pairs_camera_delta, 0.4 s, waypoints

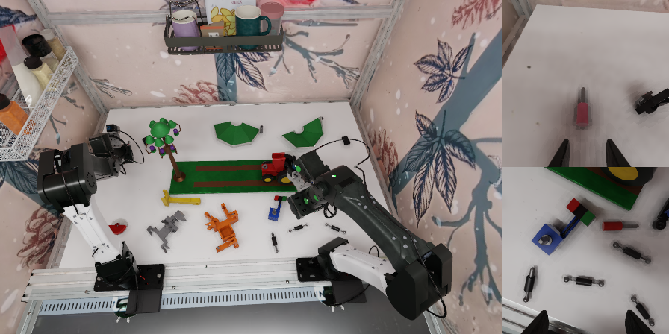R 158 120 836, -13 35 93, 89 -37 27, 63. L -494 -69 1063, -13 -34 93, 99 -12 9, 31. Camera 893, 0 -55 -83

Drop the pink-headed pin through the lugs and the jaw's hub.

R: position x=+0 y=+0 z=-1 rotation rx=+0.4 ry=-0.1 rz=+0.1 grip=+1 | L: position x=-6 y=-14 z=+0 rotation rx=+3.0 ry=-0.6 rz=+1.1 grip=+1
